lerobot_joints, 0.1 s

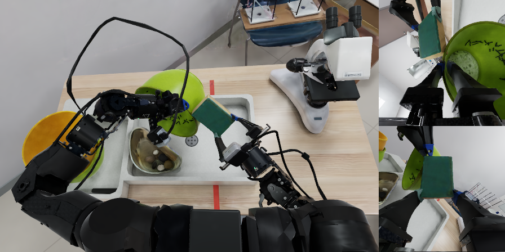R joints -11 36 -33 115 -14 -11 11, 283 -19 271, 81 58 2, 47 -67 57, 55. L joints -57 -63 54 104 56 -16 -48, 321 79 305, 33 -74 -58, 14 65 -75, 5. Camera -4 10 864, 43 9 -90, 2 -100 -9
{"right_j1.pos": -10.7, "right_j2.pos": 35.8, "right_j3.pos": -33.4, "right_j4.pos": 114.6, "right_j5.pos": -14.0, "right_j6.pos": -11.4, "right_j7.pos": 10.7, "right_grip.pos": 54, "left_j1.pos": -57.5, "left_j2.pos": -62.8, "left_j3.pos": 54.1, "left_j4.pos": 103.8, "left_j5.pos": 56.0, "left_j6.pos": -15.9, "left_j7.pos": -48.5, "left_grip.pos": 4}

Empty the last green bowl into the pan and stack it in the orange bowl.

{"right_j1.pos": -11.8, "right_j2.pos": 42.1, "right_j3.pos": -26.5, "right_j4.pos": 114.9, "right_j5.pos": -6.1, "right_j6.pos": -6.4, "right_j7.pos": 15.6, "right_grip.pos": 13, "left_j1.pos": -57.3, "left_j2.pos": -62.8, "left_j3.pos": 54.1, "left_j4.pos": 103.8, "left_j5.pos": 55.6, "left_j6.pos": -15.7, "left_j7.pos": -48.4, "left_grip.pos": 0}
